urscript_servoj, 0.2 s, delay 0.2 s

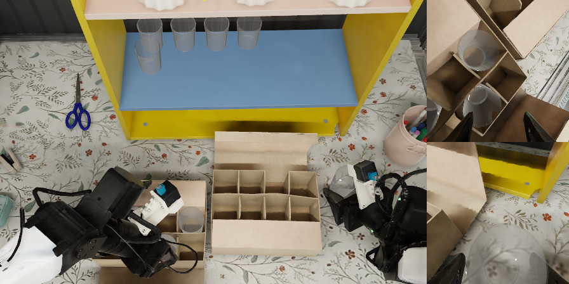R joints -16 92 12 45 -34 -21, 323 -288 32, 80 37 -48, 42 -91 0, 72. L joints -38 75 46 -41 23 0, 176 85 102, 2 -51 -86, -68 -64 36, 57. Camera 2 -8 869, 46 0 -89, -1 -100 0
servoj([-0.2713, 1.6028, 0.2171, 0.7809, -0.5870, -0.3665]) # right
rq_move(55) # right
servoj([-0.6656, 1.3138, 0.8098, -0.7187, 0.3937, -0.0023]) # left
rq_move(98) # left

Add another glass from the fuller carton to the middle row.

servoj([-0.2675, 1.6046, 0.2174, 0.7804, -0.5757, -0.3667]) # right
rq_move(53) # right
servoj([-0.6695, 1.3138, 0.8044, -0.7187, 0.3937, -0.0085]) # left
rq_move(96) # left
